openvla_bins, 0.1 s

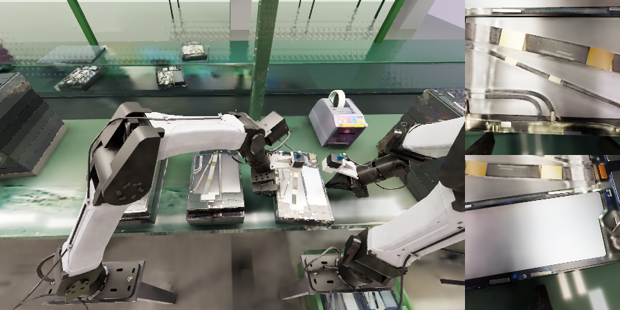R 308 97 600, -57 42 71, 22 -76 62, 0. L 119 82 603, 40 60 69, -6 78 -63, 94. Camera 557, 1 -64 -77

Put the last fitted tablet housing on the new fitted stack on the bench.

128 128 128 128 128 128 0 128 128 128 128 128 128 254
